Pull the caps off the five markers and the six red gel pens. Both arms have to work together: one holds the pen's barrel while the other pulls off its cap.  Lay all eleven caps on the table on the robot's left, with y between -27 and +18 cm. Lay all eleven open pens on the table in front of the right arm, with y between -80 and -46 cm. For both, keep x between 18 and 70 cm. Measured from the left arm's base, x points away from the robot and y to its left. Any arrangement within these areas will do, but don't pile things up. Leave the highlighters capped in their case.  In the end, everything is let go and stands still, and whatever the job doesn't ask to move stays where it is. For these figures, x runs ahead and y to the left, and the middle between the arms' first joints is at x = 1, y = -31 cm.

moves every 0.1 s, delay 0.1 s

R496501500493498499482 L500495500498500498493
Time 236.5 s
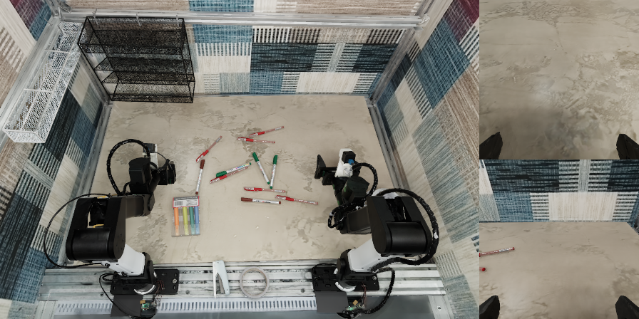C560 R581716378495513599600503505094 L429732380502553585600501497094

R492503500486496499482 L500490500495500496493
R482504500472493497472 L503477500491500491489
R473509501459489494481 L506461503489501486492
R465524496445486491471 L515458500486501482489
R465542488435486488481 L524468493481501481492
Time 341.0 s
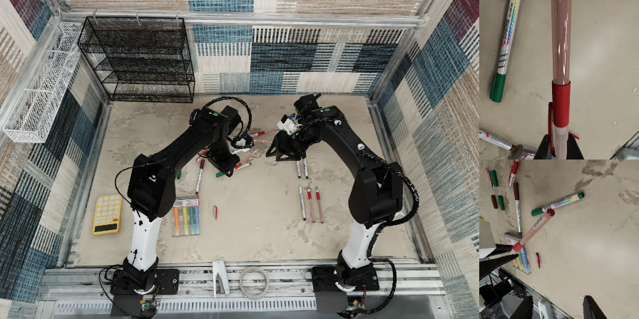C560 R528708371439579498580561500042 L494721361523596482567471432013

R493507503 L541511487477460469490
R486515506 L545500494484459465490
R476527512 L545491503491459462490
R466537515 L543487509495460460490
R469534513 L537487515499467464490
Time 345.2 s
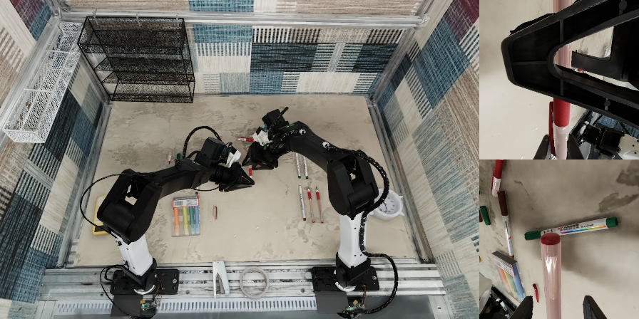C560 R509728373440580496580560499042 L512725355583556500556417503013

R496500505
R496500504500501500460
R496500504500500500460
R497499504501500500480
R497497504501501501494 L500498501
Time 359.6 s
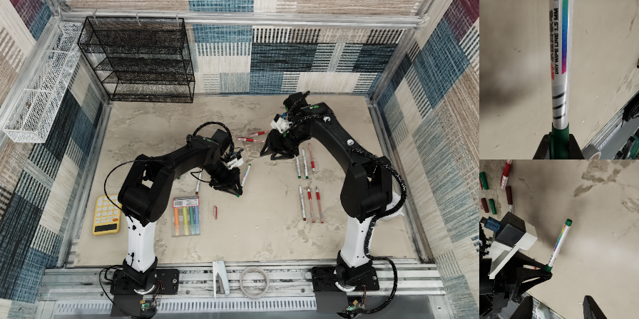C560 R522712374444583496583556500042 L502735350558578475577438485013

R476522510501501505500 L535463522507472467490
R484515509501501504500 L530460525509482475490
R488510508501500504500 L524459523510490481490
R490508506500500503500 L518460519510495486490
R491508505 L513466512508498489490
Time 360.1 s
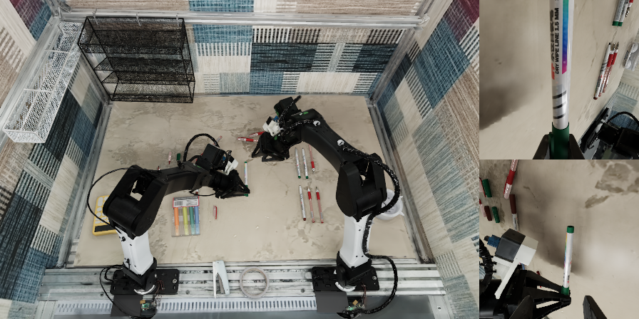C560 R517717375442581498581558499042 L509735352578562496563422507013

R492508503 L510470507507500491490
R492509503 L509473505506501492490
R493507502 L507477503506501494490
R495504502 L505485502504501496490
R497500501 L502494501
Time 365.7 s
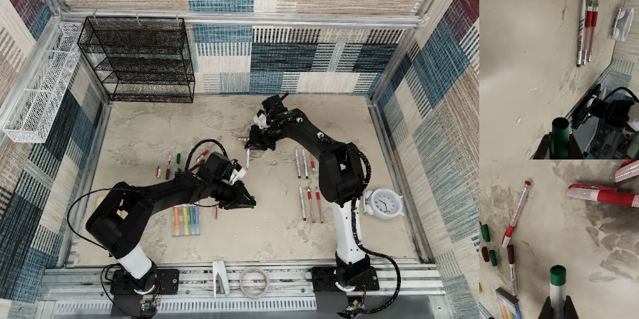C560 R511728394443582509582557500009 L511725337578562489562422499013

R604505501495497472492 L436510516500496542490
R604506496494496471492 L433513524500497545490
R601505492494494471492 L432519524499498547490
R600505490494494471492 L432530521497498549490
R600505489493494471492 L431533519496499549490
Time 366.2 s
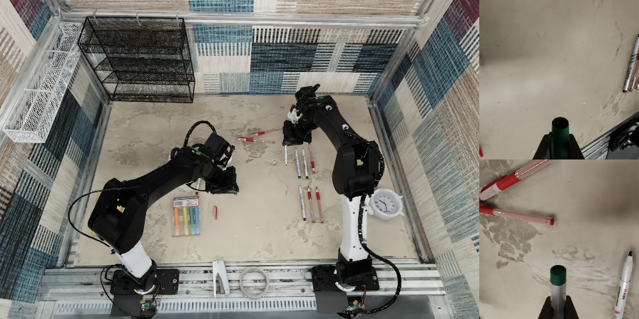C560 R547730398468595506595532496009 L497725350546589500589454499013

R592514490493494472492 L440538513496499544490
R585522492493495474492 L448541508497500539490
R560531492494495480492 L459539499496500528490
R540539490494495485492 L469534496497501519490
R521534491495495490492 L477523494497501512490
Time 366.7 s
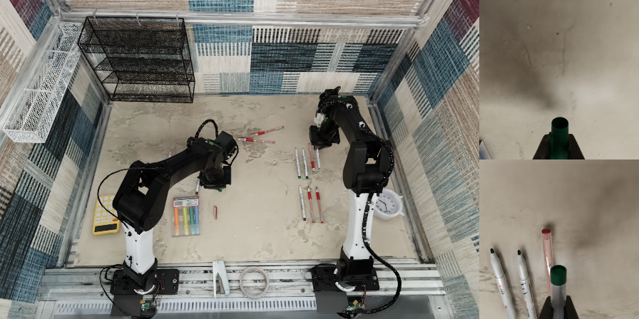C560 R575737396494600501600506497009 L484739358508600501600491501013

R514524496498496494492 L481518492497501509490
R511510500500497495492 L483513492496501508490
R510501500500498496492 L483511491495501508490
R509498499499498496492 L483509489495501508490
R509498496498498497492 L483508488495500508490
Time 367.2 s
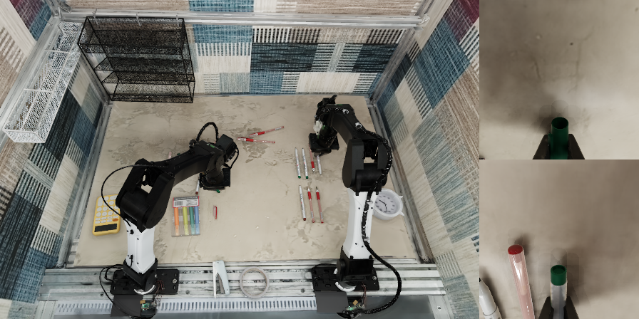C560 R577745396497600499600503499009 L483743359506600503600494501013

R509498496498498497492 L483507488495500507490
R509498496498498497492 L483507487494500507490
R508498496498499497492 L486506489495501506490
R507498496498499498492 L490504491496501505490
R505498496 L493503493497501503490
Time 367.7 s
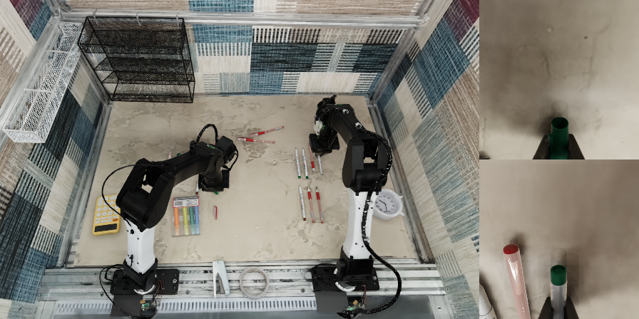C560 R578745395500600499600500501009 L480744357502600501600498501013

R502498498 L495501496498500502490
R501498500 L498500498
hold
R501498501
R501499501
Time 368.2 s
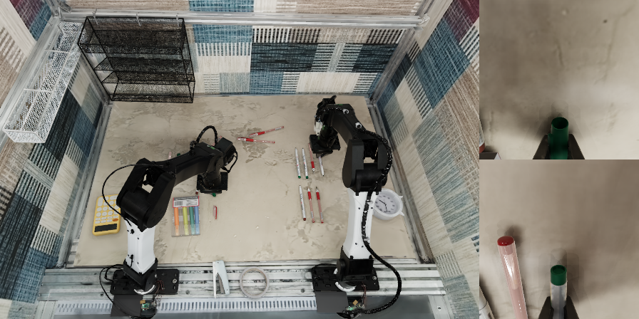C560 R579745394500600497600500502009 L479745356499600499600501500013

hold
hold
hold
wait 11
R499500499500501500516 L501500501500500500516
R500500499500501500516 L501500501500500500516
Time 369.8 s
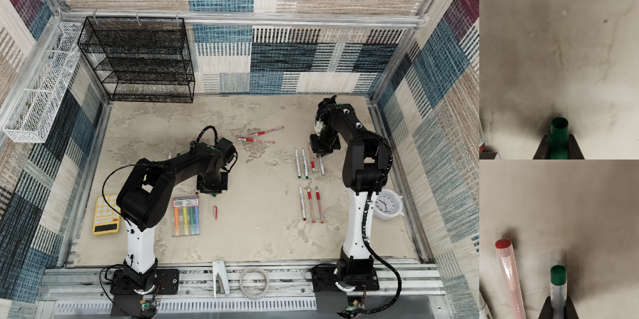C560 R579745395500600498600500502010 L479745356499600499600501500014

R500499500500501500513 L501499501500500500514
R500499500 L501499501
L501498501
hold
hold
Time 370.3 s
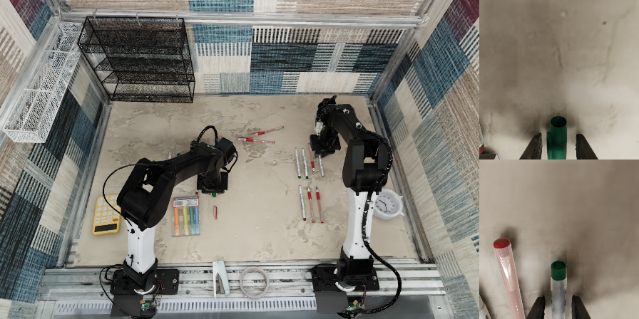C560 R579745395500600498600500502023 L479745356499600499600501500028

hold
R500486501501500500500 L500481501501500499500
R500474502502500500500 L501462502502500498500
R500456503504500500500 L501436502504500497500
R499440506506500500500 L501416501506500496500
R488437501506500500500 L498422497505500496500
R478443494504500500500 L495440492
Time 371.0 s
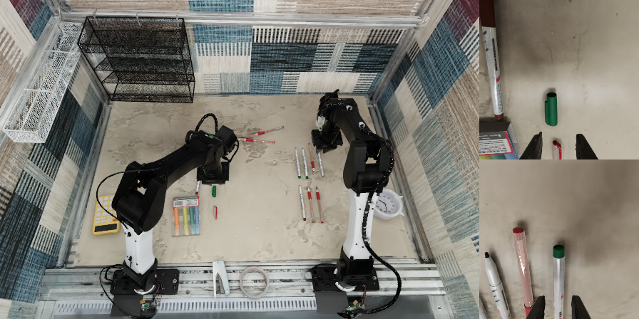C560 R579736396500600501600500502023 L481728359503600504600497500028

R456465481502501501500 L481462486
R436482474501501502500 L471473485497500500500
R425495470503502503500 L461478488499500497505
R424501474506504504500 L456479491502501494505
R427502480509506505500 L455487490503502493505
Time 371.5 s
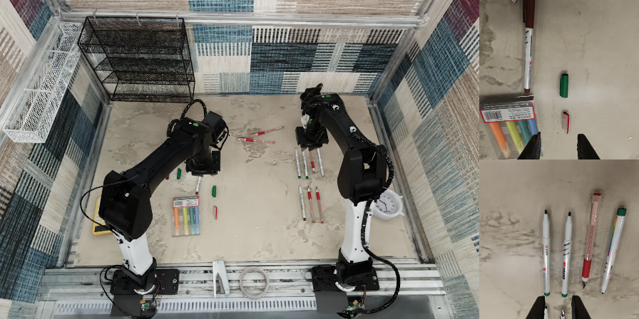C560 R558726388499600503600501504023 L473714359504600505600495502032

R428501486511507506500 L458495491503503493500
R427500489512508506500 L462499493503504492500
R426500488513508506500 L464500496504505491500
R426500488513508506500 L464499498506505491505
R426499487512509506500 L464498497506505491505
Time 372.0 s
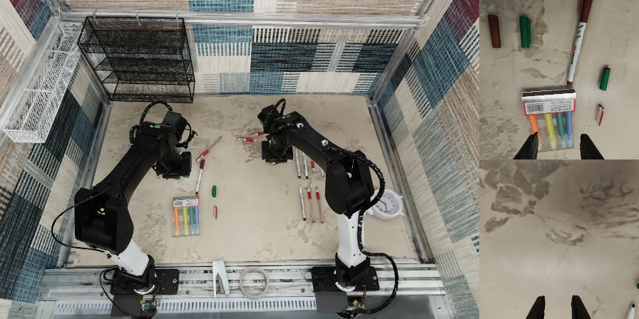C560 R528729377495599512600505502023 L453714356511599505599489506036

R427499488512509506500 L465498497507505491505
R427502489512509505500 L466498498507506490500
R425506491512509505500 L466499497507506490500
R424510491511509504500 L467499498507506491500
R425512490510509504500 L468499497508506491500
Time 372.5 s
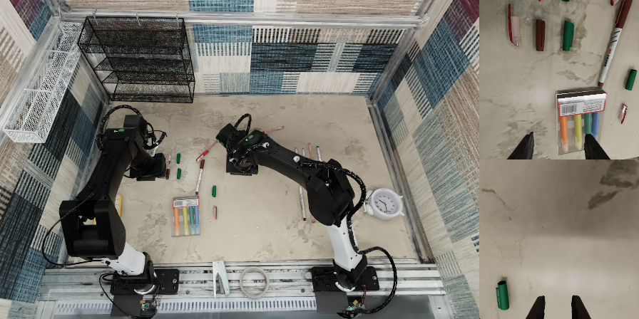C560 R498729368489596524599511499023 L436715356520598508598479507042

R427511489510509504500 L469499497508506491500
R437509491511510504500 L473499497507506491500
R448509492510510503500 L478500498507506491500
R467509496508509501500 L489501498505506492500
R479508501507507499500 L495501499504506493500
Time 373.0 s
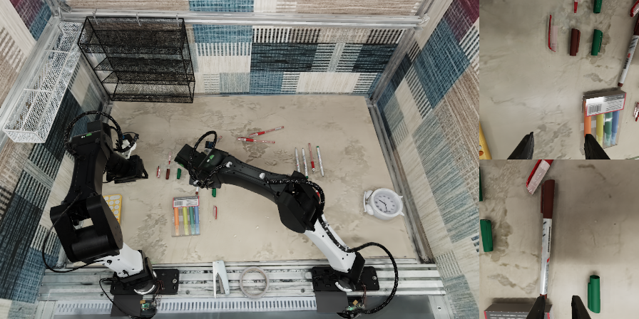C560 R470731361484592535598519495023 L421715355528595515596471506042

R493508504505506498500 L502499500503505494500
R498508505504504497500 L504498501503504495500
R501508504503503497500 L505498501503503496500
R500508503502502497500 L504497502503502497500
R499508503502501497500 L503497501502501497500
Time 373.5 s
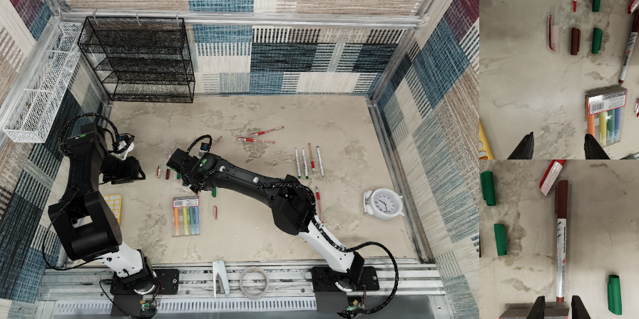C560 R467731361485591539597520491023 L419716355531594515595468502042

R498508502502501497500 L503497501502501497500
R499508501 L503498501502501498500
R500506500 L502498501
hold
hold
